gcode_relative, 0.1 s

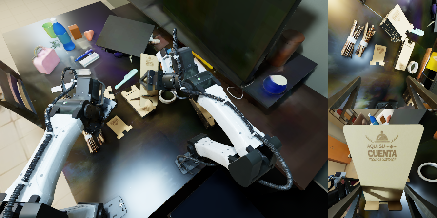R 288 -173 265, 76 37 -54, 0 -83 -56, 89. L 292 47 182, 40 -18 -90, 45 -81 37, 93. Camera -111 23 767, 45 -29 -85, -53 -85 1

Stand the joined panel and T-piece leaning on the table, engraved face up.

T1 G91 G1 X-5.5 Y-3.8 Z-4.5 A-2.8 B-1.5 C2.4 S77.7
T2 G91 G1 X-1.5 Y-5.1 Z-10.7 A2.5 B-0.3 C-1.0 S94.0
